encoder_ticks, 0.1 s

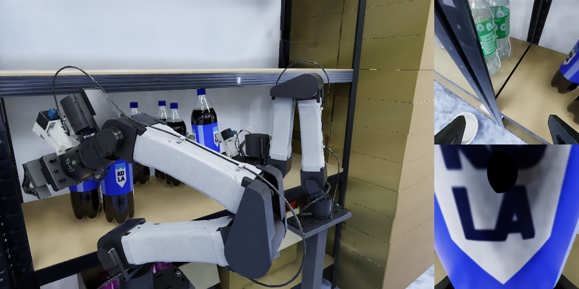R joints 29 98 9 84 6 -1, 328 -115 121, 92 37 -8, 38 -93 2, 77. L joints 30 17 35 -46 0 0, 171 370 217, 76 44 -47, 50 -87 -1, 92. Camera -472 413 437, 79 -55 -26, -57 -82 0
2374,3162,2154,2999,2121,2039,77,2386,2245,2442,1529,2043,2051,92

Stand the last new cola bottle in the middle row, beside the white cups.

2506,3227,2299,3036,2354,2067,56,2386,2245,2442,1529,2043,2051,92
